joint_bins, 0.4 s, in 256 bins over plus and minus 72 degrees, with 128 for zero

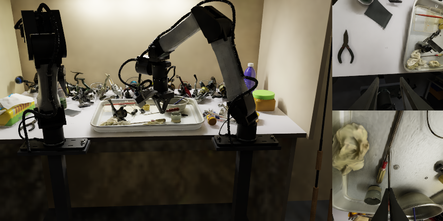R joints 50 113 79 -56 5 -66, 241 -43 44, 7 -5 -100, 90 44 4, 3. L joints 23 57 48 -72 17 14, 170 328 141, 25 -21 -94, 11 -96 25, 44. Camera -938 -5 470, 94 -4 -34, -5 -100 0

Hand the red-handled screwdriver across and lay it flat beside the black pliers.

124 127 141 116 113 138 0 107 113 124 133 130 100 120
